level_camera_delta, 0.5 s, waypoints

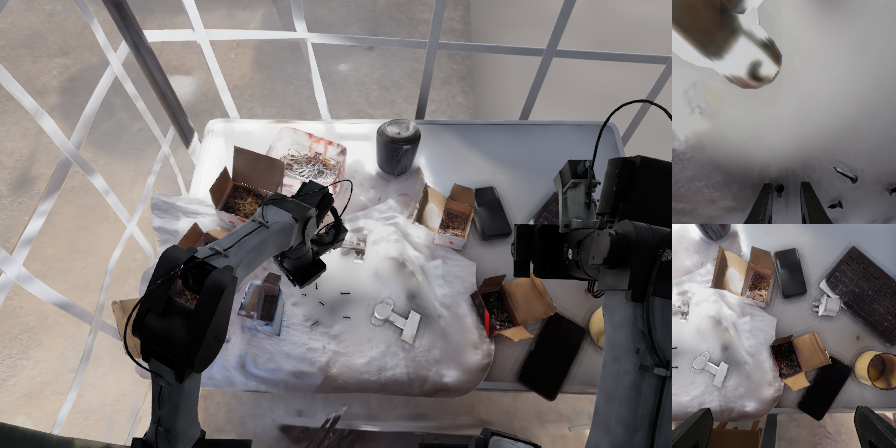R 288 600 272, 3 89 45, 100 -1 -4, 92. L -87 890 351, -1 100 -2, 64 -1 -77, 20. Camera 903, -2 88 47, 100 2 0

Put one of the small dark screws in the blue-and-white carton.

R500500500 L501493503502499500481
